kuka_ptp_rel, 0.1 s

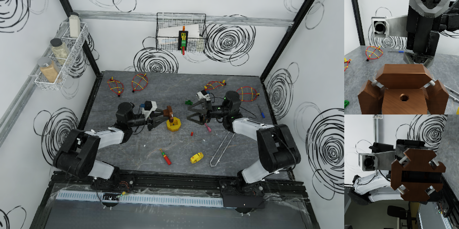R joints 17 88 41 42 -77 78, 264 -45 245, -10 99 -3, 10 -2 -100, 89. L joints -19 79 25 49 56 4, 264 68 220, 28 -96 -3, -96 -28 0, 31. Camera -197 24 930, 55 1 -84, 4 -100 1

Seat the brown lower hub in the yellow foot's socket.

R: GRIP(89.6)
L: PTP_REL {A1 -0.02, A2 -0.03, A3 -0.03, A4 -0.13, A5 -0.09, A6 0.11}
L: GRIP(0.0)
